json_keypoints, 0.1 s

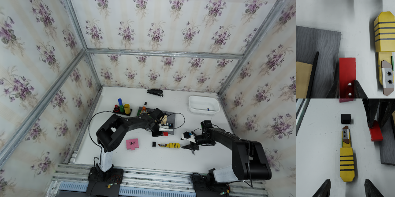R 210 -160 63, 0 78 -63, 100 0 0, 49. L 277 -21 47, 4 -51 -86, -100 -4 -3, 23. Camera -127 58 889, 65 4 -76, 7 -100 1
{"right": {"points": [210.1, -253.7, 137.9, 175.8, -160.2, 62.5, 245.0, -160.2, 62.8]}, "left": {"points": [272.3, 39.6, 149.9, 255.6, -22.3, 46.2, 299.0, -20.6, 47.3]}}

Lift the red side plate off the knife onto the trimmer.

{"right": {"points": [210.1, -253.6, 137.8, 175.5, -160.1, 62.6, 245.2, -160.0, 62.8]}, "left": {"points": [272.9, 38.7, 123.7, 257.5, -21.8, 19.9, 289.8, -21.4, 19.9]}}
